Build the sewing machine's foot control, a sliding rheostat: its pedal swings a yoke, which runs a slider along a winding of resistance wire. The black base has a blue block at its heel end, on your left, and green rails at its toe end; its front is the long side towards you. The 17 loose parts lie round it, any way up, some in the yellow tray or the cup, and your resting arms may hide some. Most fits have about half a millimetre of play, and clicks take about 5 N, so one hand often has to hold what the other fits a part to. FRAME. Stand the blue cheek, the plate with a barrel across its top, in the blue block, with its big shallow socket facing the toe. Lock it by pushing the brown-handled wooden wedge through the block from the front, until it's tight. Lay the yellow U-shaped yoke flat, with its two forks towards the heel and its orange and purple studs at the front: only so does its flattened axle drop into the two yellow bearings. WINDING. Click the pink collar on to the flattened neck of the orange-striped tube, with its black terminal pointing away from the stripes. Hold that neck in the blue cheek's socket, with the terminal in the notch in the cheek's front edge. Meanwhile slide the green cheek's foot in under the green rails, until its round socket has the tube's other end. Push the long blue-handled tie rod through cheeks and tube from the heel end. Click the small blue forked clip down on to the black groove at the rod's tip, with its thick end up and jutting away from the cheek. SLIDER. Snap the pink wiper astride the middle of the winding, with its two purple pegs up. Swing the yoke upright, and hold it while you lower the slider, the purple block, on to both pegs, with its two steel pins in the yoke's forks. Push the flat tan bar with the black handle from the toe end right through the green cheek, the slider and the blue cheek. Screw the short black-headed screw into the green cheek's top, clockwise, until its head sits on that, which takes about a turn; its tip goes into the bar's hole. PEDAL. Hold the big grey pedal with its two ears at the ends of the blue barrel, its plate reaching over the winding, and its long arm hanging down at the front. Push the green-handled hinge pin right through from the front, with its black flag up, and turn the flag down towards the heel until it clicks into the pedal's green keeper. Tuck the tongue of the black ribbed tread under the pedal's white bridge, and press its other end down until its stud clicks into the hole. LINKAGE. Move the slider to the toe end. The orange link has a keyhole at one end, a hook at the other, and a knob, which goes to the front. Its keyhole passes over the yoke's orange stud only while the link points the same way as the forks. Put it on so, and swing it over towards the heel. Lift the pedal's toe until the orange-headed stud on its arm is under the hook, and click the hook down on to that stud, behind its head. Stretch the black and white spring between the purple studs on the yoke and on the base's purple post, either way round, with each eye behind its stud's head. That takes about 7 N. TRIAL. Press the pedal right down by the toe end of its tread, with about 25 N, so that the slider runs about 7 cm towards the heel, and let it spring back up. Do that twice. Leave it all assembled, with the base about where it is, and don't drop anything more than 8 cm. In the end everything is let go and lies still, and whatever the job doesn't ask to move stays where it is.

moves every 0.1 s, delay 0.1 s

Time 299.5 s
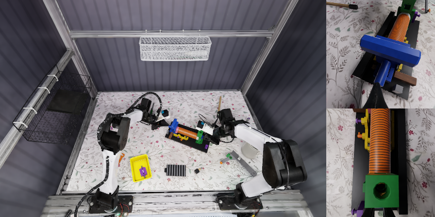C551 R560702355454586524539495592015 L509705378584554500498503400000

R500499501500500500518 L491510497496501503500
R500499501500500500518 L477511503496500504500
R500499501500500500515 L476511503496500504500
R506488495499500500500 L466511511495493508500
R512477488497500500500 L458504520497486510500
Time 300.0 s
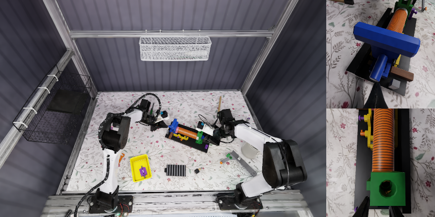C551 R560703354455587521538497592032 L507709376583555495496497400000

R508464490499501500500 L454499526498480512500
R499455494502501501500 L453499525497476514500
R494464496 L462495519499479513500
R483471497503501502500 L467489520501481512500
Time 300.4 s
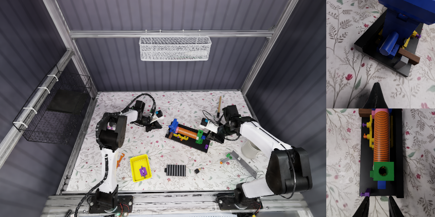C551 R562692353455586523539496592032 L498713378580561501510488401000

R474476498503501503500 L468486522503481512500
R466473502505502504500 L465488522503480512500
R475475507506503503500 L467489520503482510500
R474478509508504503500 L466489520503482510521
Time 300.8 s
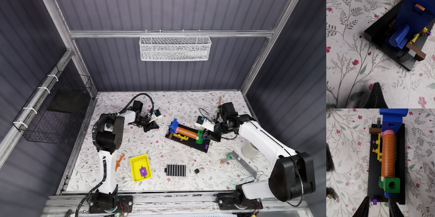C551 R553685351451584523536495593032 L493713379574566508524485404000

R470481509509503503500 L466489521504481510521
R461479509510502503500 L464489520504479510515
R470481511510503503500 L468487520505482509500
R470479513510504504500 L467486522505482509500
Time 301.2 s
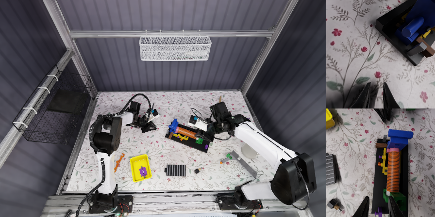C551 R543681350448582525533492594032 L488715379569571514537482409020

R468480512510504504500 L466486523505481509500
R460478511511502504500 L463487521504479509500
R468481512510502504500 L466486520505481509500
R468483513509503504500 L466486520505481508500
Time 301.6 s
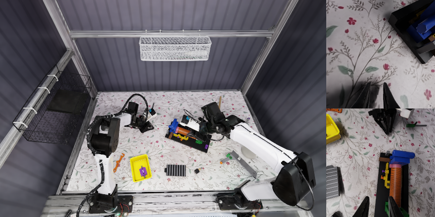C551 R532676349445578529530487594032 L483715380564574521549481415020

R466485513509503504500 L465486521505480508500
R458483511510502504500 L461486520505478509500
R466485511509503504500 L465485520506481508500
R467484511508503505500 L464484519506481508500
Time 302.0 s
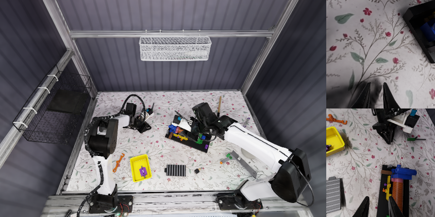C551 R521673348442576530527483595032 L479716381558577527560481423020

R464485509508502505500 L463484519505480508500
R456483506508499505500 L459485518504477509500
R465485507507500504500 L463485518505481508500
R480488511506503504500 L458485517504478509500
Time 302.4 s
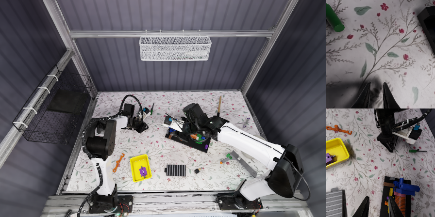C551 R510670346439573531524480595032 L474716382552579532571481432020

R492492513505505503500 L452485516503474510500
R495494513505505503500 L443484513501469511500
R496494512504504503500 L438484512500467511500
R495494511504504503500 L435481510499467512500
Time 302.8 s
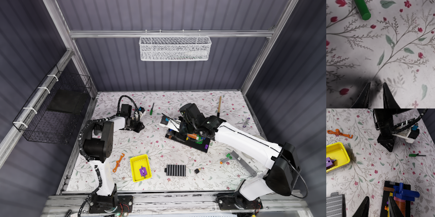C551 R508669347438572531523479595032 L466716382542582538583482447020

R496495511504504502500 L433480507498467512500
R496496510503503502500 L432479504497467512500
R497497507502502501500 L431478503497467512500
R498498504 L431476502497467512500
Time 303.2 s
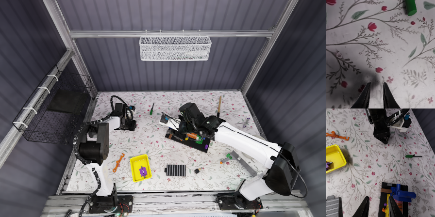C551 R507668349438570535526477594032 L453715382527587541595484472020

R499497502 L431473504498467513500
R499497500 L445471507501475512500
L447470507502477512500
L450471505502478511500
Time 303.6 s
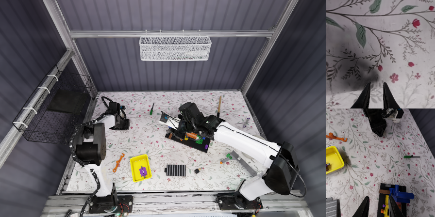C551 R507668350438570536527476593032 L441714381513591539599488496020

L448471505502478511500
L454472506503481511500
L458471507504484511500
L461472507504486510500
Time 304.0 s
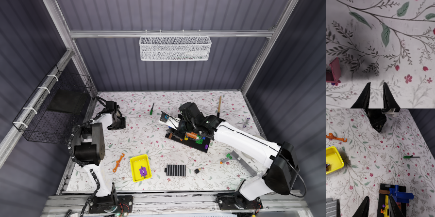C551 R507667350438570536527476593032 L434713380505593538599491510020

L461472508505487510500
L461472508505487510500
L463473508505488510500
L464473508504489510500
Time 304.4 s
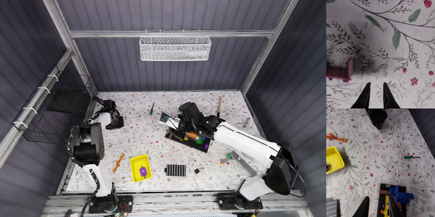C551 R507667350438570536527476593032 L430711381501593537598492516020

L464473508504489510500
L466475507504490510500
L469479505504491509500
L471481504503492509500
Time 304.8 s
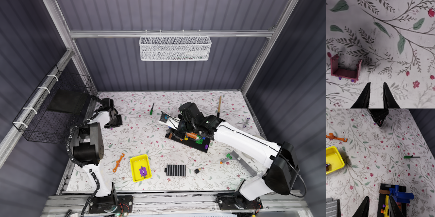C551 R507668349438570536527476593032 L427709382498592538598493520020

L472481504503493509500
L473480504503493509500
L473480504504493509500
L476482504504494508500
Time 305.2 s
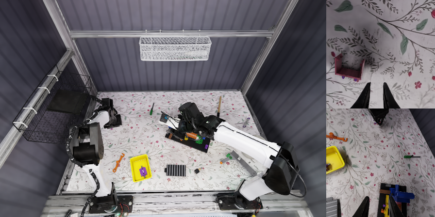C551 R507668349438570536527476593032 L425709382496592538597495522020

L483486502503496506500
L491488503502498504500
L496492502502499503500
L499497500
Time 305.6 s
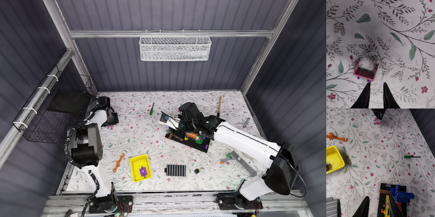C551 R507668349438570536527476593032 L420705383489591540596500527020

hold
L502503499
L502505499
L502504499
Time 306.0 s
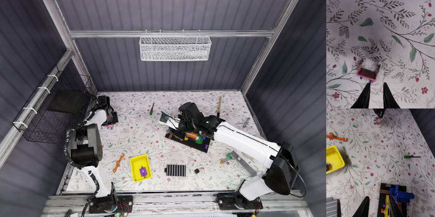C551 R507668349438570536527476593032 L420704383488590541596501527020

L502504498
L502504498
L501504499
L501502500
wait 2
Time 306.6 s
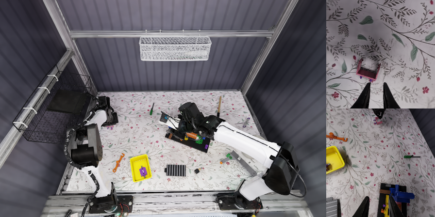C551 R507668349438570536527476593032 L420704383488591540596501527020

hold
hold
L500509506501501499500
L500515511502501500500
L500517511
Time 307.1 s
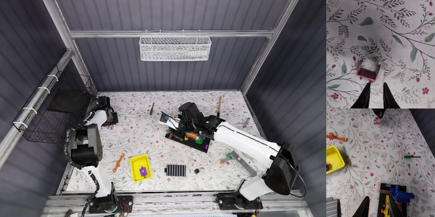C551 R507668349438570536527476593032 L420704384488590542596501527020

L500522509
L499521507
L499520506
L499518505
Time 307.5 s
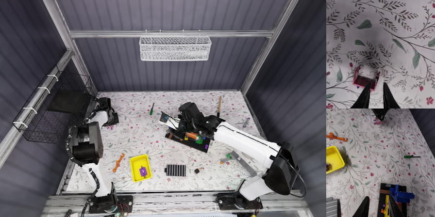C551 R507668349438570536527476593032 L419708386487589543596501527020

L500515503
L500515502498501499500
L500516501497501499500
L500518501496501499500
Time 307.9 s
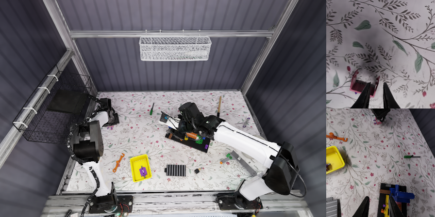C551 R507668349438570536527476593032 L419711387487589544596500527020

L501517501496501499500
L501512502
L500507503
L500505503
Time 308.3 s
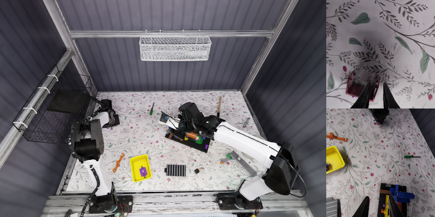C551 R507668349438570536527476593032 L419714387488590541596501527020

L500505503
L500505503
L500503503
L500500504
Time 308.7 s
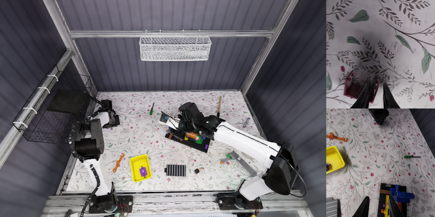C551 R507668349438570536527476593032 L419715387488591540596501527020

L499498504
L500498502
hold
hold
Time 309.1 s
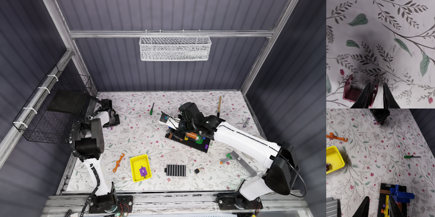C551 R507668349438570536527476593032 L419715388489591541596500527020

hold
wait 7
R494507504500500501529 L500502498
R488514508500500501529 L499502496
R488514508500500500515 L499502496
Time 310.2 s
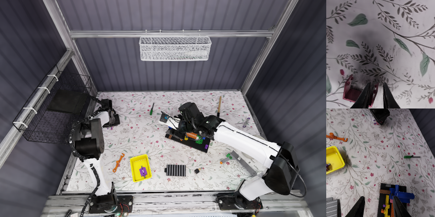C551 R506668350438570536527476593052 L419715388489591541596500526020

R491513506 L499502496
R495506503 L499502497500500500479
R497500503 L499502496500500500479
R498500503 L499501497500500500493
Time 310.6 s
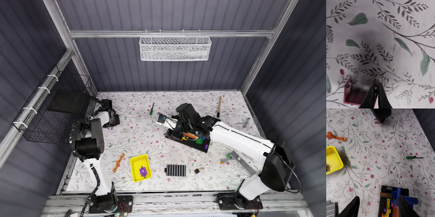C551 R504671350438570535526476594060 L419715388489591541597500526006

R499501503 L500501497
R499502503 L500501497
R500503502 L500501498
R500502501 L508489494498499498496
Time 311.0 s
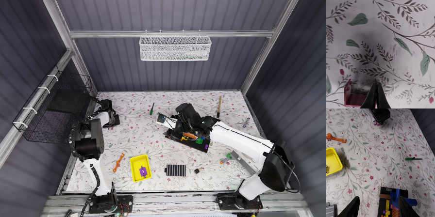C551 R504671351438570536526476593060 L419715388489590541597500526004

L516477490496498496496
L518475490495498496496
L528469495499496490496
L538464504503495484496
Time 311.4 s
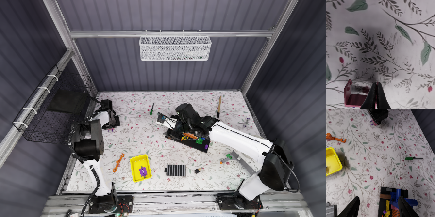C551 R504671351438570536527476593060 L421714383490593535596500527004

L535467506504495485496
L538469506503494481496
L541473504502493479496
L547475502500492475496
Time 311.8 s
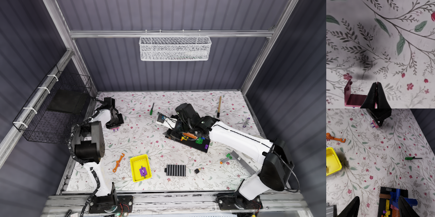C551 R504671351438570536527476593060 L431710382503594534594486532004

L551474501498492474496
L552473500497492474496
L552473500496491474496
L551475498493491474496
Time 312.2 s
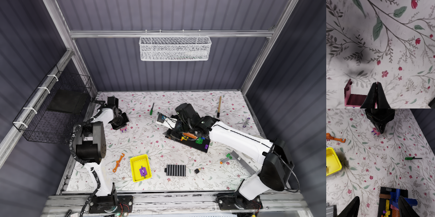C551 R504671351438570536527476593060 L444708380522593530586468539004

L551474497492491474496
L549473497490491475496
L549476494488491475496
L547476492486491476496
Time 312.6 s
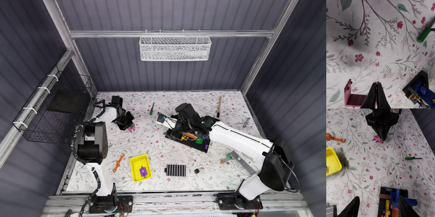C551 R504671351438570536527476593060 L457705378540589524573454550004

L546477490484492476496
L544476488483492477496
L544476487482492477496
L542475485480493478496
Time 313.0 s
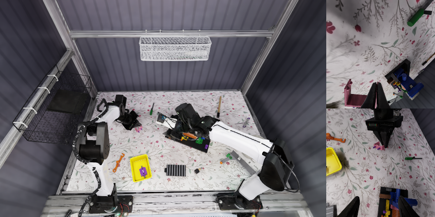C551 R504671351438570536527476593060 L468700374556581516559447561004

L541473484479493478496
L540472484479494479496
L539472483478494479496
L539472482476494480496
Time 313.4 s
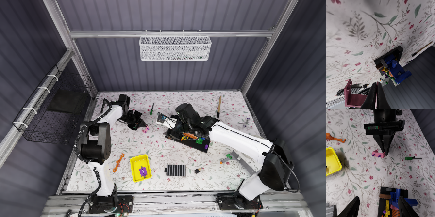C551 R504671351438570536527476593060 L478695369569572507545449573004

L538472484476495480496
L529477489481496485496
L527478490482497486497
L524479490483497488496
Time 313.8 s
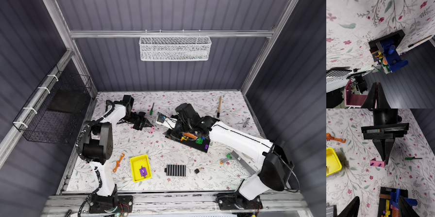C551 R504671351438570536527476593060 L487690365579562499535458584004

L525479491484498488496
L522481492486498490496
L519483493488499491496
L517484494490499493496
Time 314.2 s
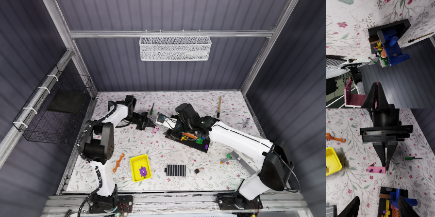C551 R504671351438570536527476593060 L491687362583555494530465589004

L516485495491500493496
L517486494491500494496
L516486494491501494496
L516486495491501494496
